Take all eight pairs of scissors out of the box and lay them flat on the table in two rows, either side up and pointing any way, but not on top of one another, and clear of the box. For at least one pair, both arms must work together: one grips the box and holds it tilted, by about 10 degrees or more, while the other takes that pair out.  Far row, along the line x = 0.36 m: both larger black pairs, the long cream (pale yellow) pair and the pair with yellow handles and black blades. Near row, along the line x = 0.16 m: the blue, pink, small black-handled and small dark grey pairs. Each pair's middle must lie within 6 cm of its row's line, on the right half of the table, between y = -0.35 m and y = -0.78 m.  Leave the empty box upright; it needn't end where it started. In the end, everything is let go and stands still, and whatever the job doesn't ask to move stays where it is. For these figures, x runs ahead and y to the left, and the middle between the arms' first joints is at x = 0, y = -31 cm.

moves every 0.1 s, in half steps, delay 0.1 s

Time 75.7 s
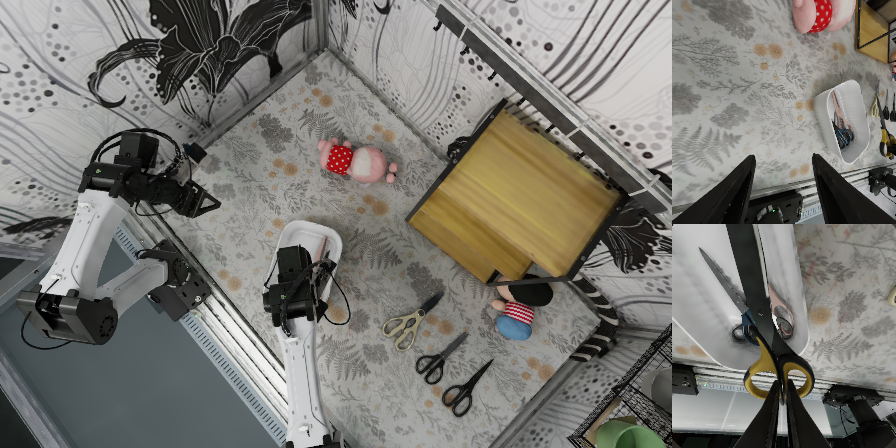C579 R481719243497599490583497444010 L426713307555583507571458444058

R595484503511526498492
R626478501515534499492
R642472503519540501492
R639520502510540502492
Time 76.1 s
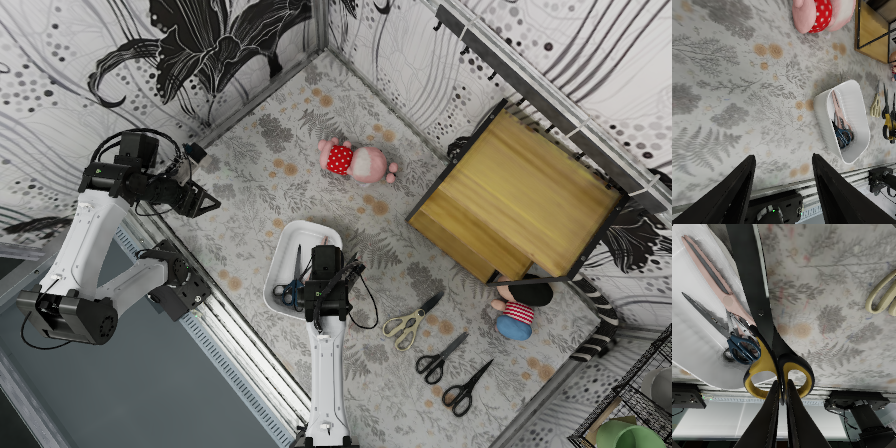C579 R496720245496600493573498432010 L426713307555583507571458444058

R627572500501534503492
R589614498497526503492
R564634501499520502492
R533630504502510501492
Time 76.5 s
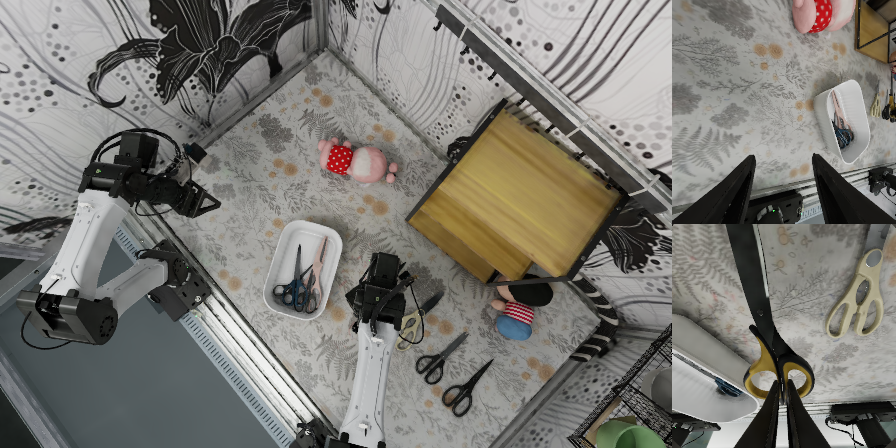C579 R517729243494600495557499418010 L426713307555583507571458444058

R520616510506502500492
R511588515509500499492
R510572513508500497492
R505556508507500498492
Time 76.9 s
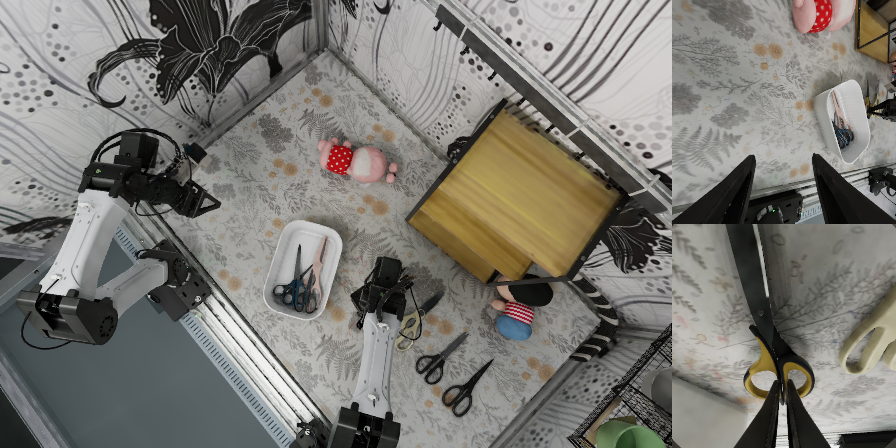C579 R520746243494600494555499417010 L426713307555583507571458444058

R500548504
R497536501
R498530495
R498514495500500500514
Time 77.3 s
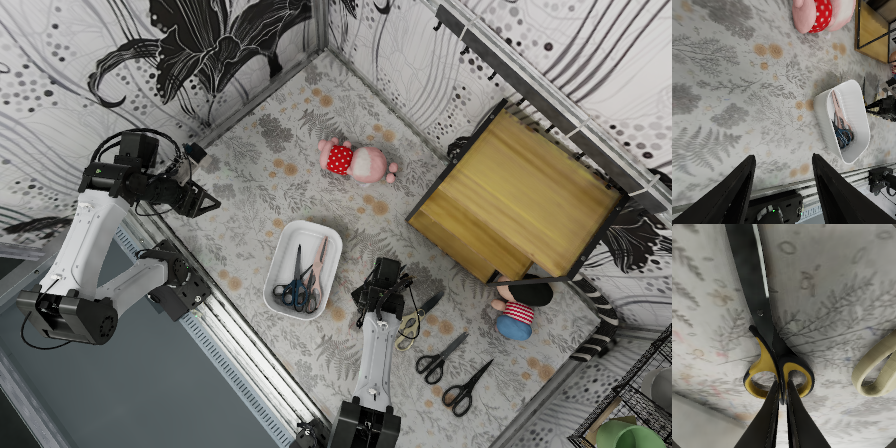C579 R520749245495600498555501417010 L426713307555583507571458444058

R500500500502500501512
R499500497502500501510
R498500495
R498500495
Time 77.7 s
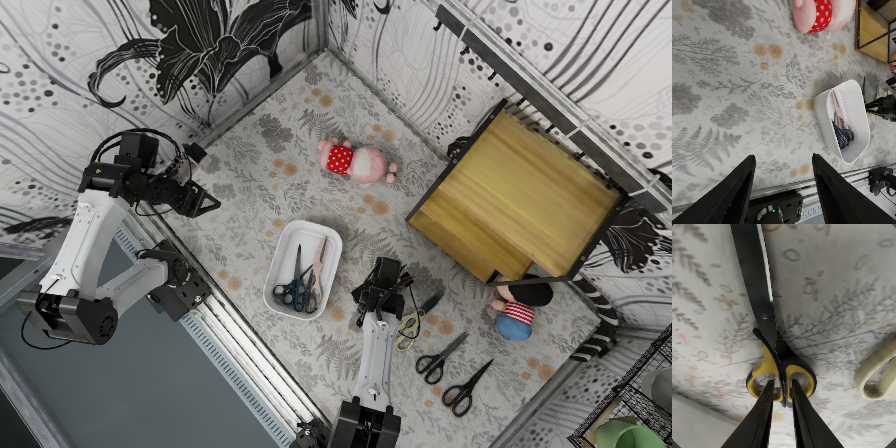C579 R521749246495600499555502417021 L426713307555583507571458444058

R498500495
R498500495
R498500495
R498500495
R498500495
R498500495
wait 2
R501496503
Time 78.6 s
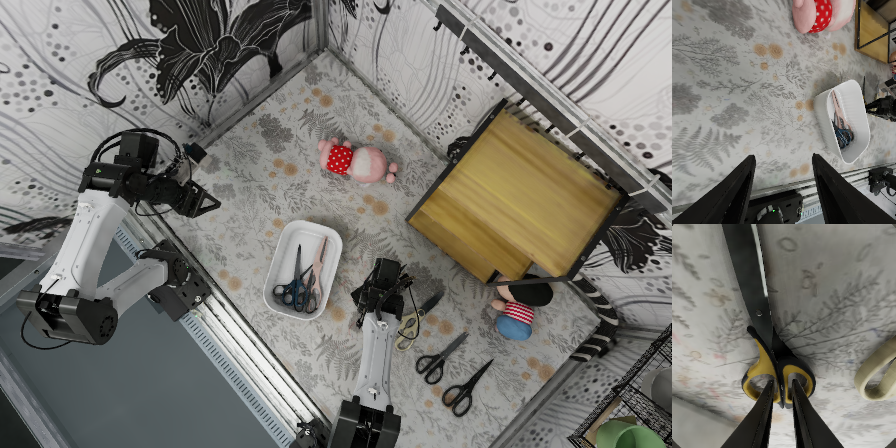C579 R520750245495600499555502417021 L426713307555583507571458444058

R501496503
R502464501504500500500
R504434501507500498500
R503414499507500498500
R504404500
R503394499
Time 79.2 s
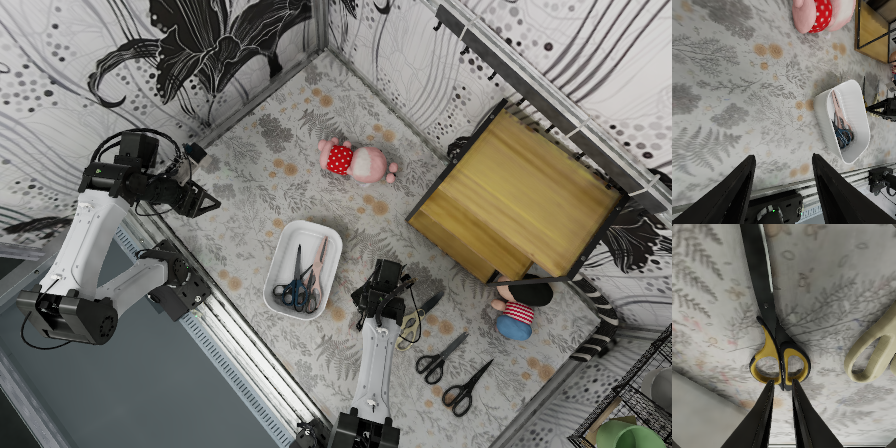C579 R520743245495600501556504417021 L426713307555583507571458444058

R501390492
R481388488494490500500
R463386486493480497500
R428412487489468496500
